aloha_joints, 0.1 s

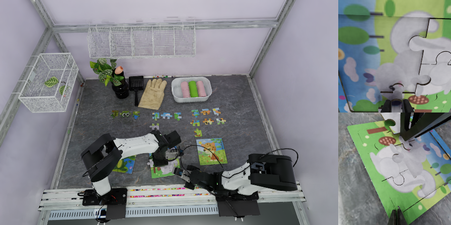R joints 80 79 4 35 18 -3, 98 -45 19, 43 67 -60, 90 -36 24, 0. L joints -59 102 63 -51 0 23, 159 50 28, -1 2 -100, -99 -15 1, 12. Camera -144 12 970, 53 -1 -85, -3 -100 0
[-1.027, 1.779, 1.095, -0.891, 0.001, 0.401, 0.13, 1.392, 1.387, 0.077, 0.619, 0.309, -0.056, 0.00]

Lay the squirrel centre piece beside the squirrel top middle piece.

[-1.028, 1.763, 1.100, -0.894, 0.000, 0.400, 0.00, 1.393, 1.376, 0.088, 0.577, 0.306, -0.054, 0.00]
